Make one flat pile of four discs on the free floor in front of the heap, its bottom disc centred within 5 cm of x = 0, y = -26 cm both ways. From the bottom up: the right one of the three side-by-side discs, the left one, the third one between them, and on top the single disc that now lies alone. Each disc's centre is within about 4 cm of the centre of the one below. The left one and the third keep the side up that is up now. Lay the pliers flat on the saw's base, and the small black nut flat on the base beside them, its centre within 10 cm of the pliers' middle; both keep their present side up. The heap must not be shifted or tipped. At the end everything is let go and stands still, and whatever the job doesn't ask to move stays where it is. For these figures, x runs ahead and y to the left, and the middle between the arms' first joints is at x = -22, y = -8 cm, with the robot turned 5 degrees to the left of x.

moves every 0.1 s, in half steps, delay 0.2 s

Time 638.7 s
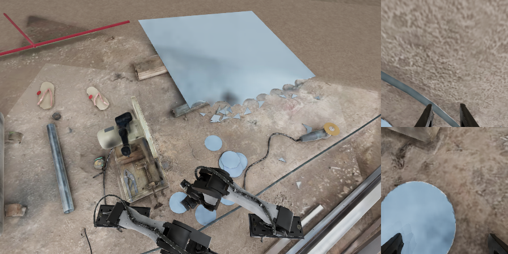C558 R500801325449582527566517573093 L508790256498600501463500407031

R510468601511512499500
R506464593511510502500
R511464594513510501500
R513466594511510499500
R515464604511510499500
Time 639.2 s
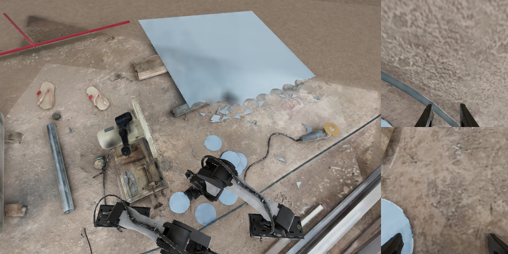C558 R506802337455584530573515566093 L508790256498600501463500407031

R508462592511508502500
R515462593513508501500
R518464592513508501500
R521464606513510501500
R515464593513508501500
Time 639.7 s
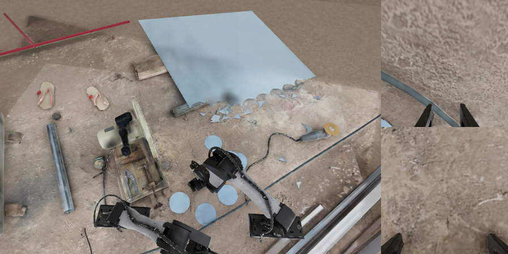C558 R512803348459585533578514560093 L508790256498600501463500407031

R522464593513508501500
R527468590510508501500
R532468600510508501500
R526468586510506501500
R531470586511506499500
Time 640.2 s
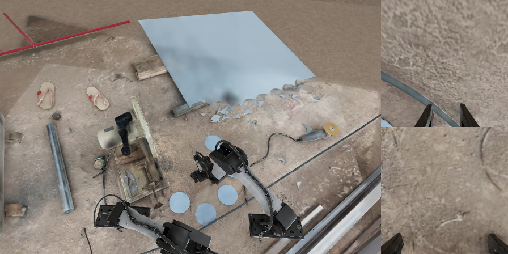C558 R517802361461585536583515555093 L508790256498600501463500407031

R537474583508506499500
R540474594508508499500
R534474580510506501500
R542480577510508498500
R547486571507506498500
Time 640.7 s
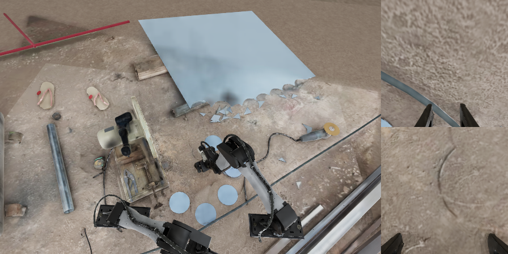C558 R523800376462583540586516548093 L508790256498600501463500407031

R551484584507506498500
R543486569507504498500
R553488567507506498500
R554492563507506498500
R557492574507506498500
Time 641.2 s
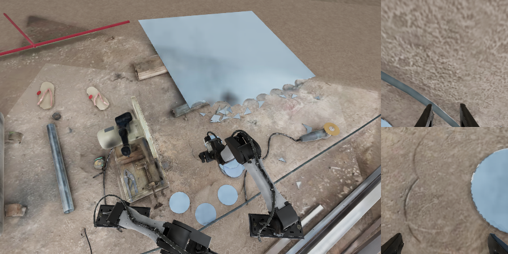C558 R530798389463582544589517543093 L508790256498600501463500407031

R547490562508504497500
R551484566510504498500
R550484562510502498500
R550486562510502498500
R548486558510502498500
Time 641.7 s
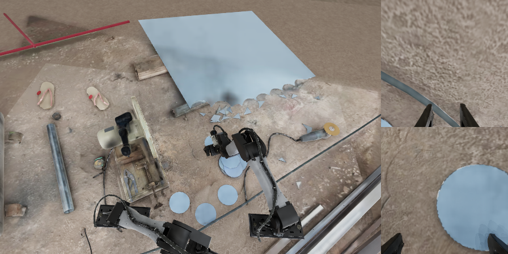C558 R538798399464581547591518538093 L508790256498600501463500407031

R538488541508502497500
R531488535508500497500
R528488532508500497500
R528488535508500497500
R529486536510500495500
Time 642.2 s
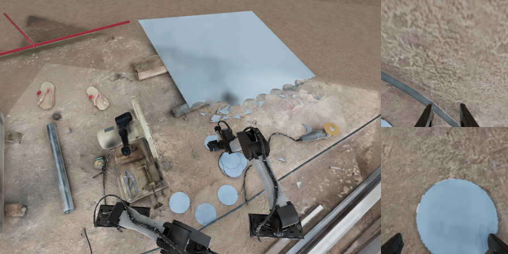C558 R543797406464579549591518536093 L508790256498600501463500407031

R532486536510500495500
R531486535510500495500
R529486533508500497500
R528488532508500497500
R523488528508500497500
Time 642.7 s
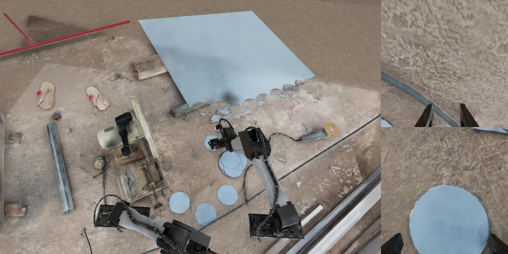C558 R546796409464579550591518536093 L508790256498600501463500407031

R521488524508500497500
R518490519508500497500
R518488519510500495500
R518488519510500495500
R518488519510500495500
R515488519508500497500
